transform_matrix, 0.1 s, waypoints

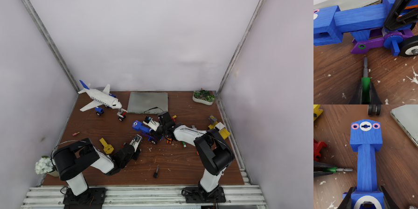R 333 -25 74, 33 63 -71, 89 -45 1, 36. L 273 57 18, 78 -36 -51, -49 -86 -14, 12. Camera -120 -53 896, 63 -1 -78, -1 -100 1
right matrix: 0.313 0.891 0.329 0.333 0.633 -0.454 0.627 -0.025 0.708 0.012 -0.706 0.074; gripper: 0.036
left matrix: 0.389 -0.490 0.780 0.273 -0.355 -0.861 -0.364 0.057 0.850 -0.135 -0.509 0.018; gripper: 0.012

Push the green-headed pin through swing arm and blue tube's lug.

right matrix: 0.313 0.890 0.331 0.334 0.631 -0.455 0.628 -0.025 0.710 0.012 -0.704 0.074; gripper: 0.021
left matrix: 0.345 -0.473 0.811 0.282 -0.322 -0.871 -0.371 0.054 0.882 -0.133 -0.453 0.034; gripper: 0.000
